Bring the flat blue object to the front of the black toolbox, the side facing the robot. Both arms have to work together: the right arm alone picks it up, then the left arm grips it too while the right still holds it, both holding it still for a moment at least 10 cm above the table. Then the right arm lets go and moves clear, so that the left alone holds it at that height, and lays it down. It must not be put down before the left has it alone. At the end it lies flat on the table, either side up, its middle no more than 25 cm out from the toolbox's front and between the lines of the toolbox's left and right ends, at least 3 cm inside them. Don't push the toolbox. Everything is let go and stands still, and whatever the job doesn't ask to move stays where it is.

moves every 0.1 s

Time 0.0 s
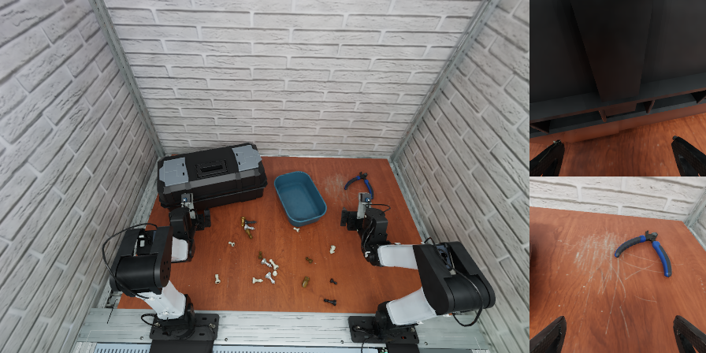C550 R590699378509543590599490494094 L431705378490546588599504510094

R506500505498500502484
R512500511496501503484
R522498521492501506475
R526497528490501509483
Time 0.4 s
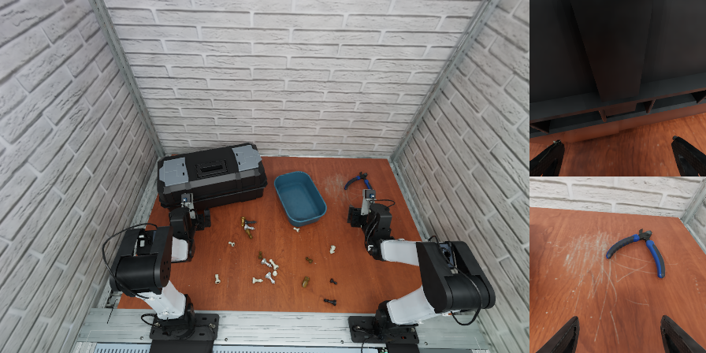C550 R596697382511546588599493491067 L431705378490546588599504510094

R524501527488500510491
R522507524486498511483
R522512522483498512483
R523512524483498513491
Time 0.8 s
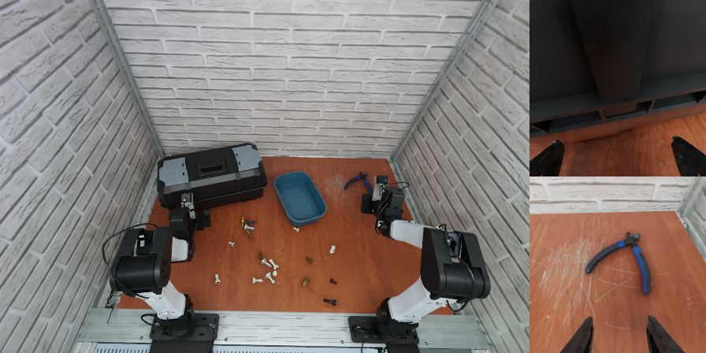C550 R607696392509555583599500489047 L431705378490546588599504510094

R514510515487498510500
R513511513487498511490
R513512514485498511490
R518509521486499512494
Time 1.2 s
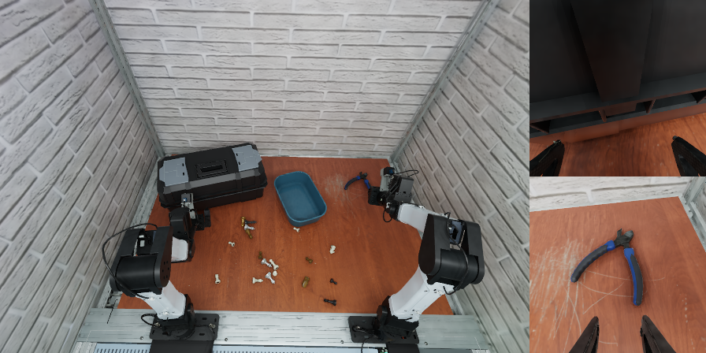C550 R614697399504565576599507489037 L431705378490546588599504510094

R516507515489500510500
R509514508490499508500
R503519505491499508500
R501519508492498507500
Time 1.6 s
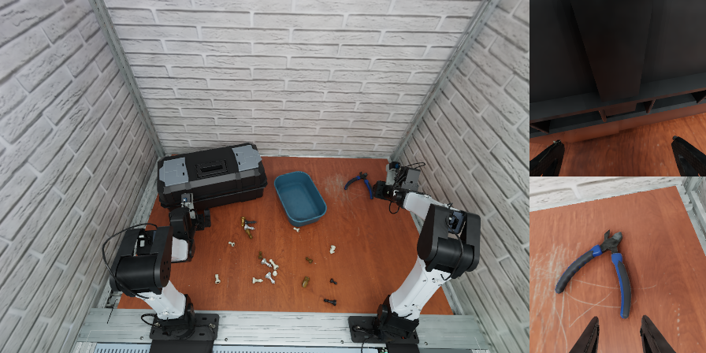C550 R619700403500571570598512487037 L431705378490546588599504510094

R503515508494499506500
R504509508496499505500
R503505506498500504500
R500506505498500503500
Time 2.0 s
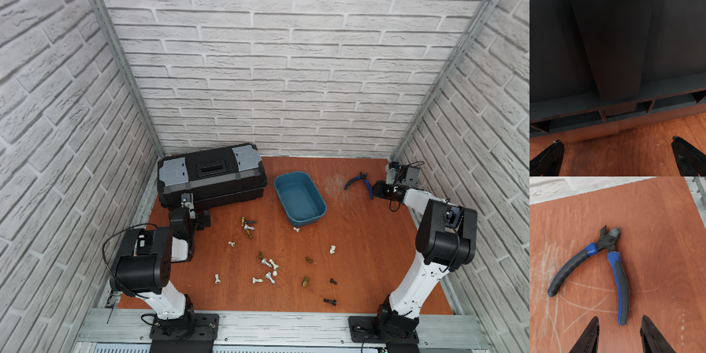C550 R620703405498574568598515486037 L431705378490546588599504510094

R498508504
R499510505
R499510506
R499508506
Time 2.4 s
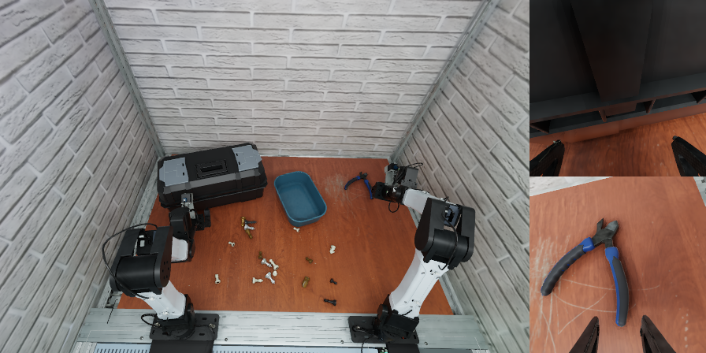C550 R621706405498575566598515486037 L431705378490546588599504510094

R499503507
R499499507
R500497508
R500497508
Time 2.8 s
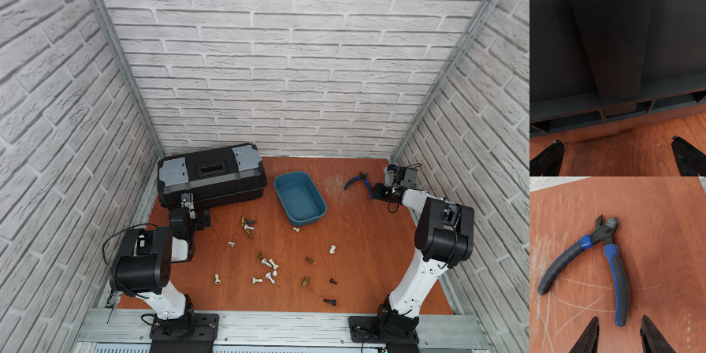C550 R621707405498576565598516486037 L431705378490546588599504510094

R500497507
R499498506
R499499503
R499499503
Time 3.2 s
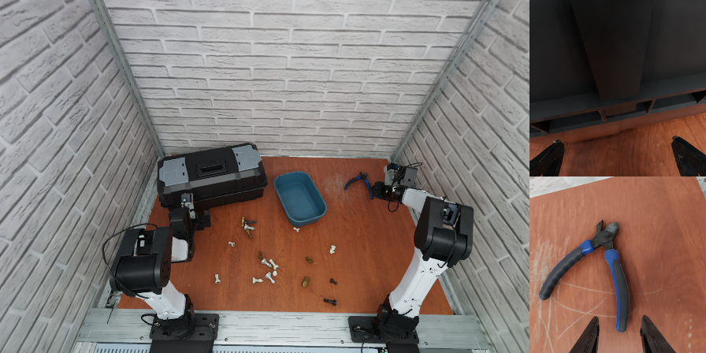C550 R621707406497575566598517486037 L431705378490546588599504510094

R499499502
hold
hold
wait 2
R500509503500499500500
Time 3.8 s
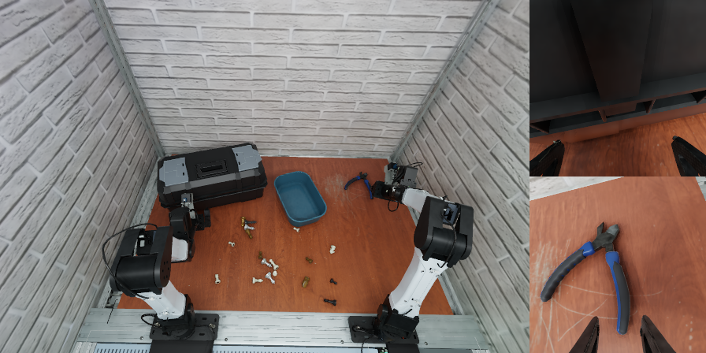C550 R621706407497574567598517486037 L431705378490546588599504510094

R500515506500498500500
R500516506
R500515505
R500510505
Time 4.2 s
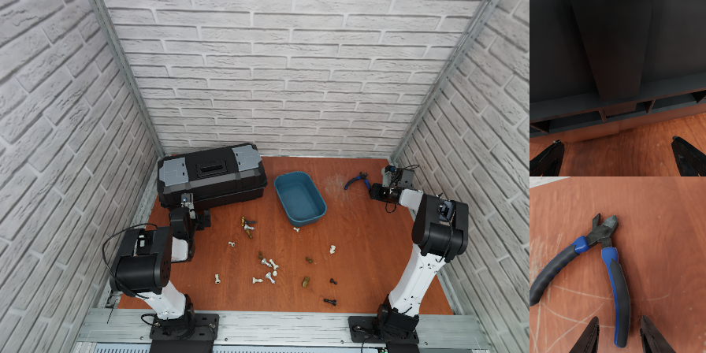C550 R621712408496575566597518486037 L431705378490546588599504510094

R500508506
R500508505
R499508504
R499505503
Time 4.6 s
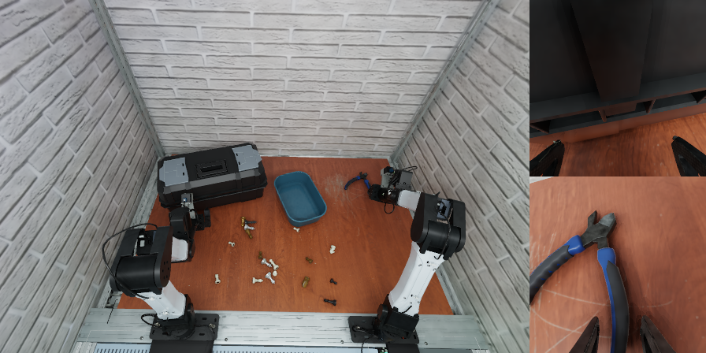C550 R621715409496575566597518486037 L431705378490546588599504510094

R499505502
R499506502
R499507501
R498506500
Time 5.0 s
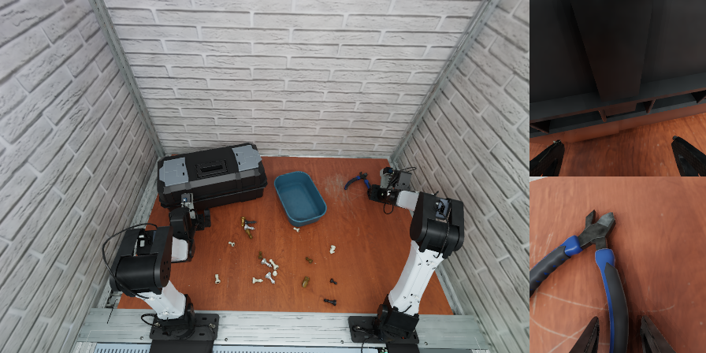C550 R621717410496574567597518486037 L431705378490546588599504510094

R498504500
R498503499
R498502499
R498503499
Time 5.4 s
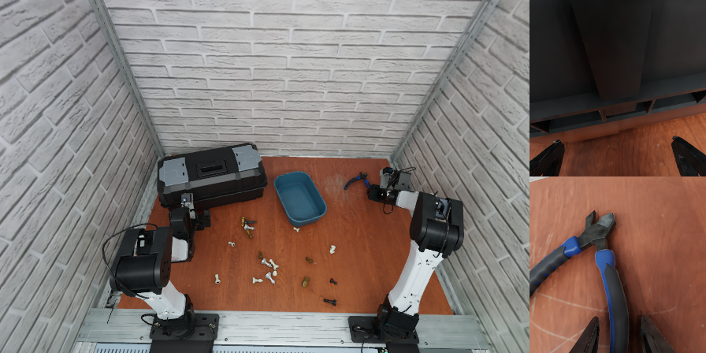C550 R621717410496574567598518487037 L431705378490546588599504510094

R498503498
R499503498
R499503498
R500502498
R500503498
R500503498
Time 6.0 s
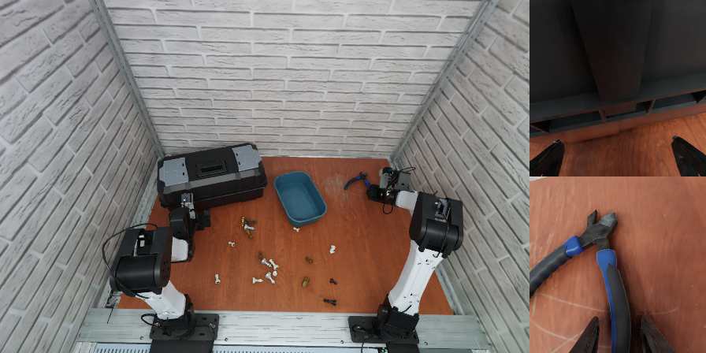C550 R621717410496574567598517487037 L431705378490546588599504510094

R500502498
R500502498
R500502498
R500502498
R500502498
R500501498
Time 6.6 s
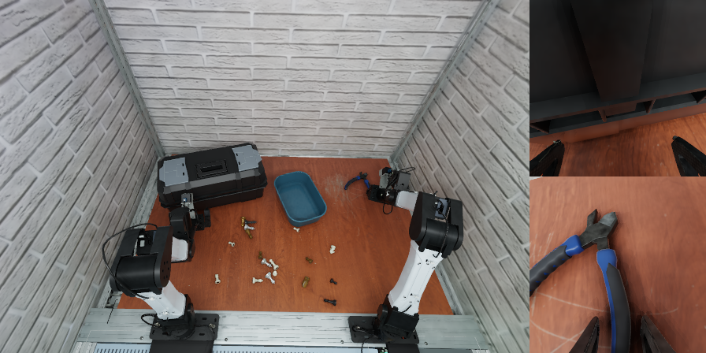C550 R621717410496574567598517488037 L431705378490546588599504510094

R500501498
R500501498
R500502498
R500502498
R500501498
R500501498
R500501498
R500501498
R500501498499500500463
R500501498499500500463
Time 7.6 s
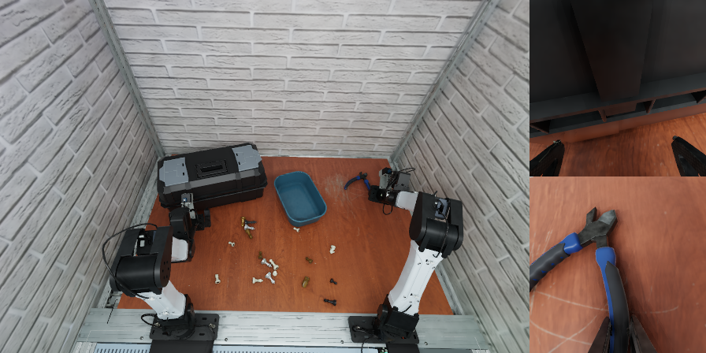C550 R621717410496574567598517487018 L431705378490546588599504510094

R500500500500500500483
R500500500500500500483
R500500500500500500483
R500491500
R500482500
R496468498500499500490
R493454497500498500490
R493450498
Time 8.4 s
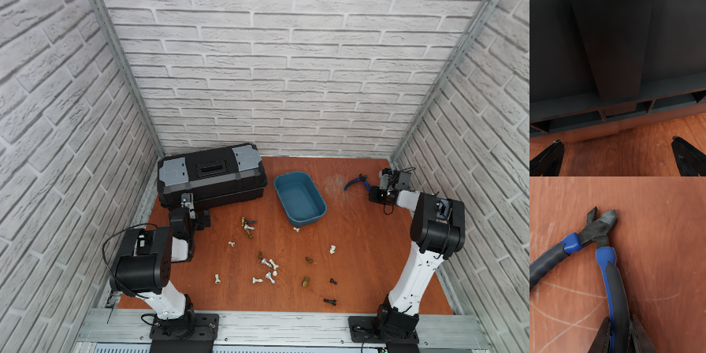C550 R619717406494578562597518487018 L431705378490546588599504510094

R483446500504493499490
R474443503509490498490
R467440504511487498490
R461441502513486499490
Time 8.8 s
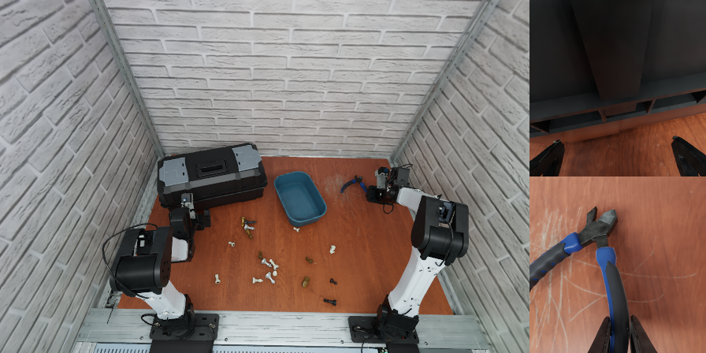C550 R612710402490581558598517494018 L431705378490546588599504510094

R458446499512485500490
R457452496511484500490
R467458500511487500490
R466458499511487501490
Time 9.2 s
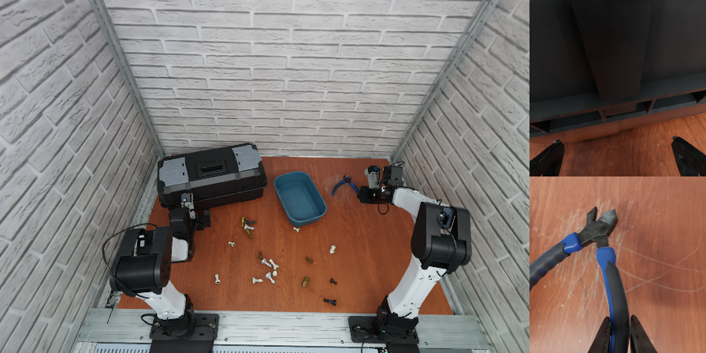C550 R600705398482581556598517507018 L431705378490546588599504510094

R464457498512487501490
R459454496512486502490
R465455500512487502490
R464455501512487502490
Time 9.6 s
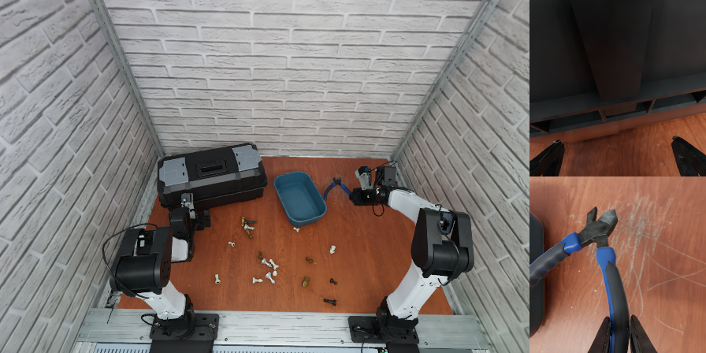C550 R589702393475580554597518518018 L431705378490546588599504510094

R463458499512487502490
R456459494511486502490
R462461496511488503490
R461463497510488504490 L501500493
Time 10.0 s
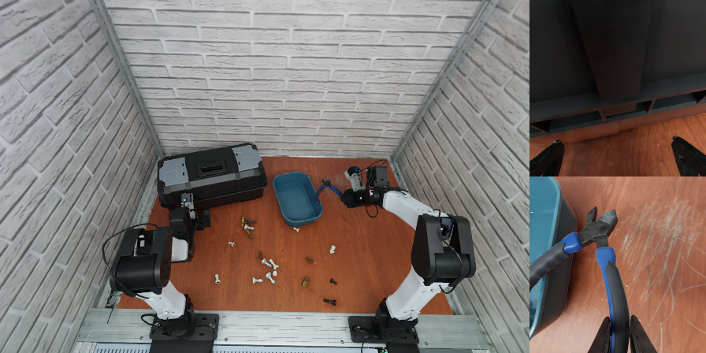C550 R578698389469580551594518529018 L431705378490546588599504510094

R462464497510489504490 L503500487
R456465495510488503490 L504500480
R462465497511490503490 L504496484
R462464498511490504490 L507491479501499500492
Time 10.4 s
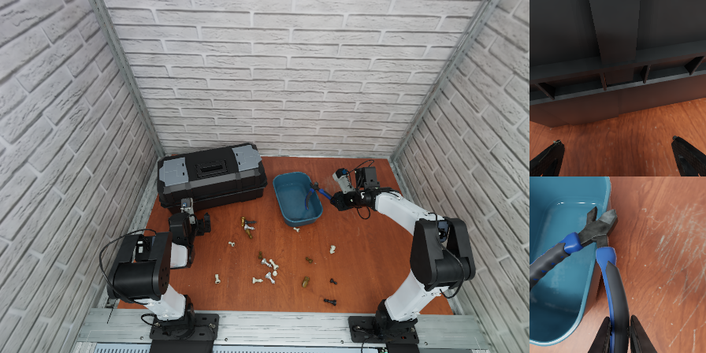C550 R567697385463580547590518539018 L432706373490548587599504510092

R463464498511491504490 L511489472500498499492
R457464496511490504490 L514490462498498498500
R463466498510492504490 L510495468498497497500
R463466498510492505490 L511497468493495495492
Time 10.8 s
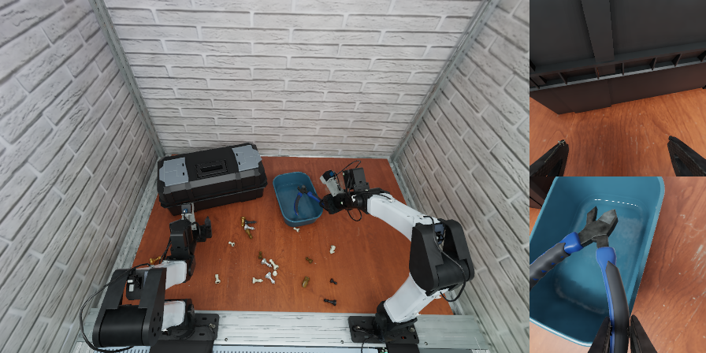C550 R555695380458580543585518549018 L436700364490545589599503510084

R464466498510493505490 L514498467488493493492
R458464497510492505490 L519492462486491492495
R463464499510493505490 L511497468487491494500
R463463500510494506490 L509499467484489494491
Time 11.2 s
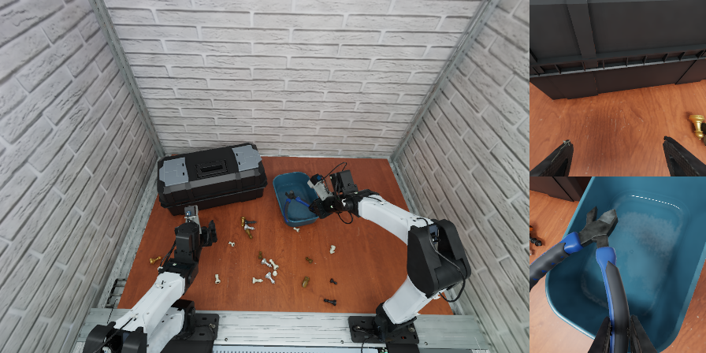C550 R544696375454580538580519557018 L443693356491550586599497512076

R463461502510494506490 L508501463482487494491
R456458501511493506490 L513492460483487493495
R461458505511494507490 L506491467488488494500
R460459506511494507490 L502492465487486495492
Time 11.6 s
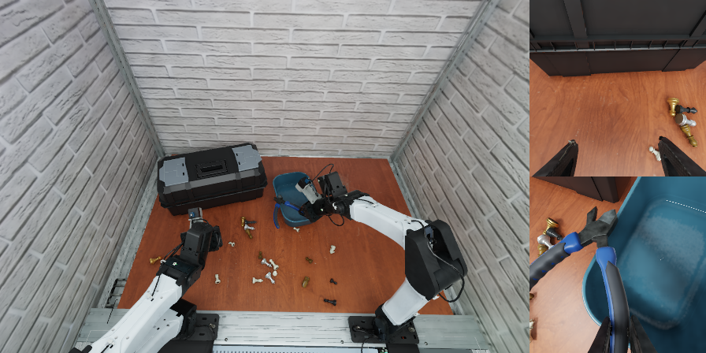C550 R534694371451580534575518564018 L450689349491559580598492516070

R459461505510494507490 L503493462486486495492
R453462502509493507490 L510485460486486494495
R458466503508494507490 L504486468490487496500
R459471503507494507490 L500488468489485496492
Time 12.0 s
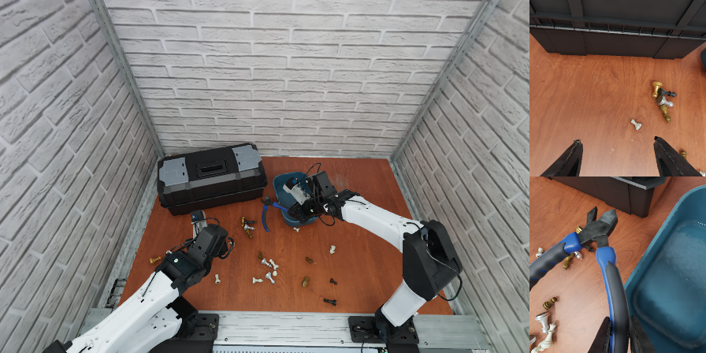C550 R522690367447579531568517571018 L457683339491569572596486524060

R459473503506494506490 L499489465488484497492
R452472500506493506490 L505482463487485496495
R457470502507494507490 L501484471491486497500
R457469501507494508490 L497480479492486498493
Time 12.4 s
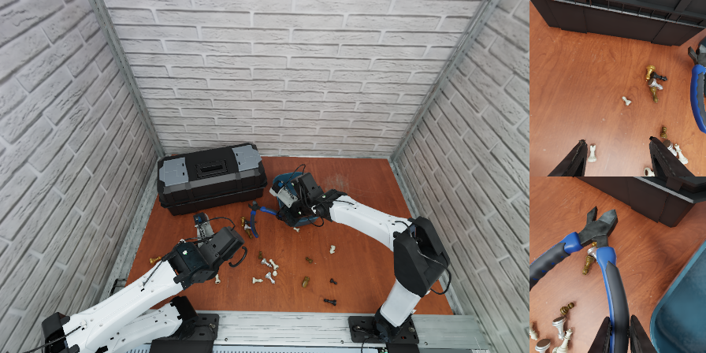C550 R511689363445579526561517577018 L463678331491578562593484533052

R457470501506494508490 L496477485492486499493
R450469500506492508490 L503467490492488498500
R457470501506494507490 L502474492493491499500
R458470500506494507490 L498486493493493500500
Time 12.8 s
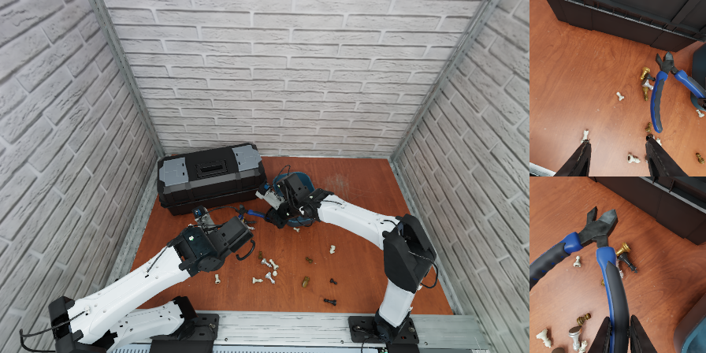C550 R501688360442579522555517582018 L466669330489581558589482542047

R461471500505494507490 L494495495493494501500
R460471501505494508490 L496497498493496501500
R463472501505495508490 L497495500495496500500
R468473501505495508490 L497495500496497500500
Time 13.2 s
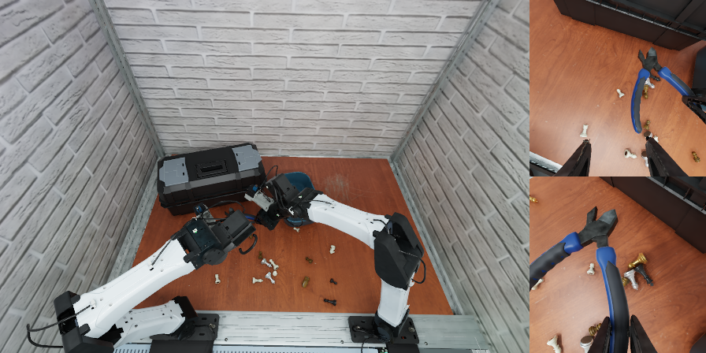C550 R492687357441579517549518585018 L467668331488584553587483547047

R474473503505497508490 L496497499497498501500
R476472505505497508490 L494500499497498502500
R476472505505497508490 L493503499497498502500
R476472505505497509490 L493504500498499502500
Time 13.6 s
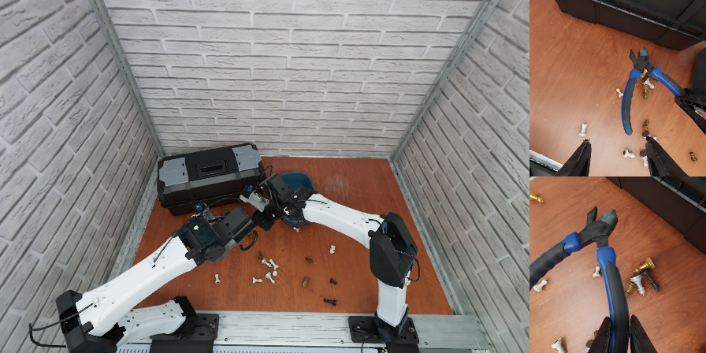C550 R489687356441579516547518586018 L467668331487585552586483548047

R476473504505497509490 L493505501
R477473504505497509490 L494506501
R475472504505497509490 L494508500498500503500
R476471505505497509490 L494508499498500503500
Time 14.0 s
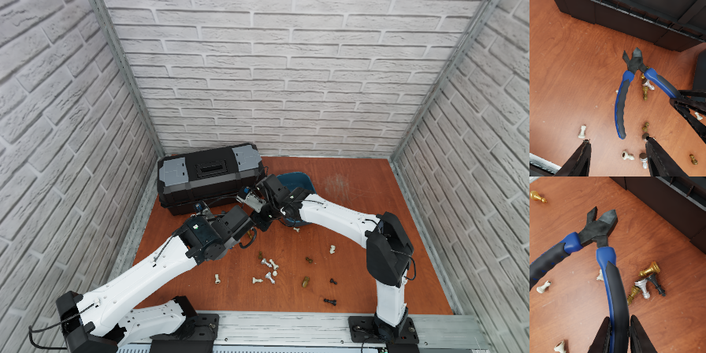C550 R486687355441579515545518587018 L467669333488584552586483548047

R479472505505498509490 L494506499
R483472506505498509490 L494505498498500502500
R485474507505499509490 L494504497498500502500
R485473507505499509490 L494504497498500503500
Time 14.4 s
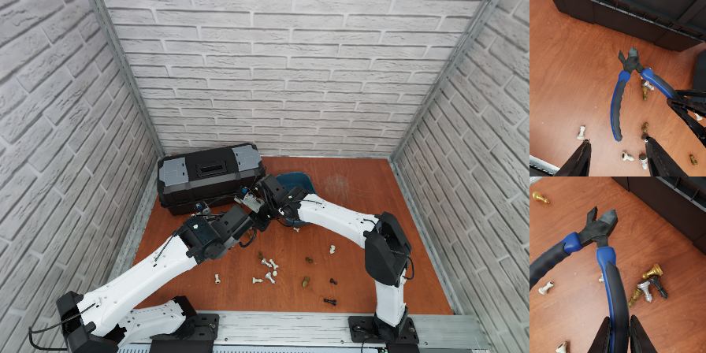C550 R485687355441579514545518588018 L467669333488585552586483548047

R485473507505499509490 L494504496498499503500
R485475507505499509490 L494504497498499503500
R488480505504499508490 L494503497
R491487502503499505490 L495502498
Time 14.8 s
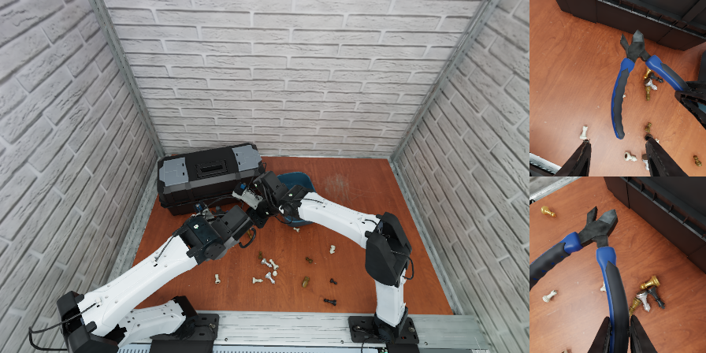C550 R483682356437576516543517589018 L466670332487585551586485548047

R495491501502499503490 L497501498
R497493500 L498500499
R499495501
R501497501
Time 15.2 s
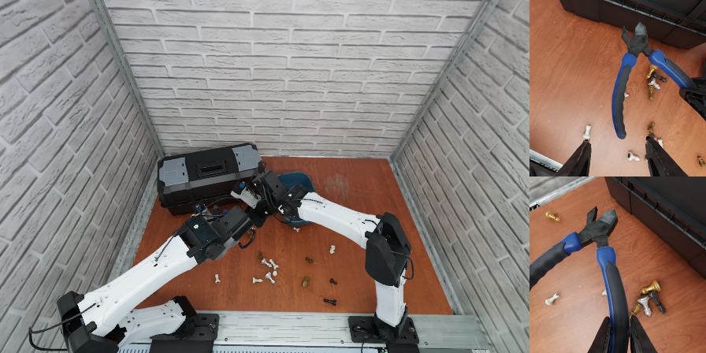C550 R481681356435574517542517589018 L465670332486585550586486549047

R501498500
R501498500
R501498500
R501498500
R501498500
R501498500
R501498500
R501498500
R501498500
R501498500
R501498500
R501498500
R501498500
L500505503
L499510506501500499500
L498518510
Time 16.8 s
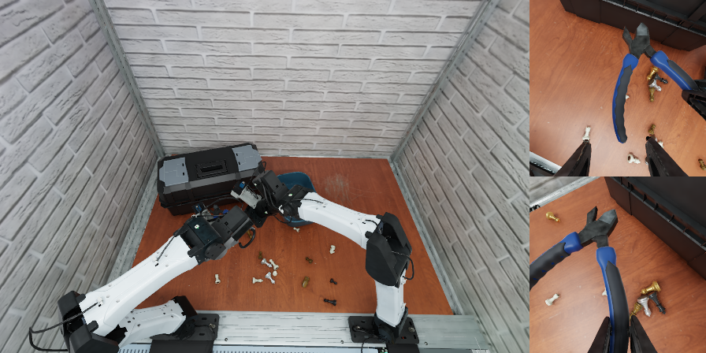C550 R481680356435574517542517589018 L465672333484585550586487550047

L498520511
L500517511501502498500
L503510509502503497500
L504508508501503496500
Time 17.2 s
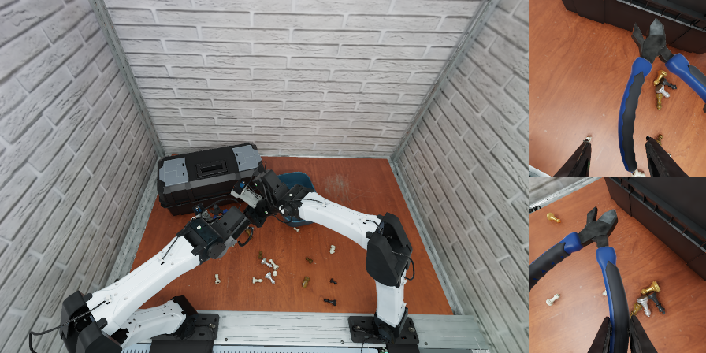C550 R481680356435574517542517589018 L463677335482585550585488551047

R501502500 L505508507501503496500
L504508506500503496500
L504509505500503497500
L504506504500503497500
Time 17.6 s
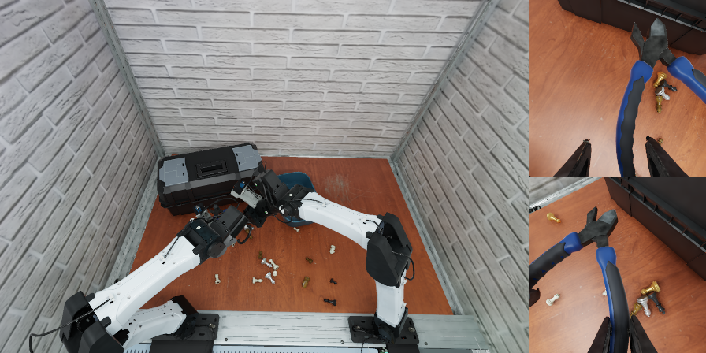C550 R481680356435574517542517589018 L463679337483585551585487550047

L504507504500503497500
L504508505500502497500
L504507504500502497500
L505505502499502497500
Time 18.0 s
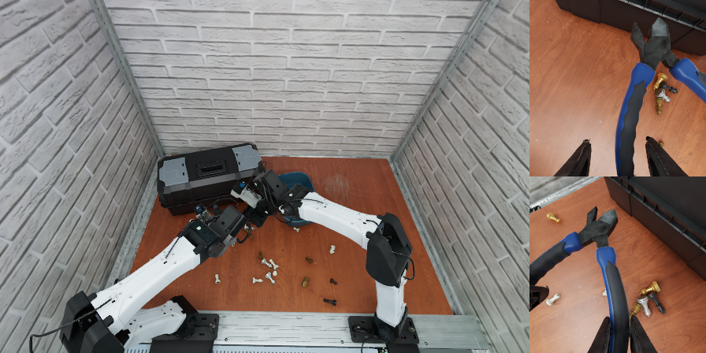C550 R481680356435574517542517589018 L462681338484584551585486550047

L505503501499502497500
L504503500499502498460
L504503500499502498460
L504503500499502498474
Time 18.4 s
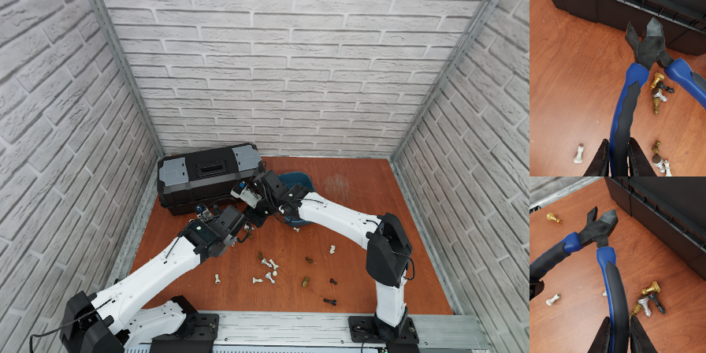C550 R481680356435574517542517589018 L463681339485584552585484550015

R501502500 L501504499498502499486
L501504498498502499486
L501503498499501499486
L501502498
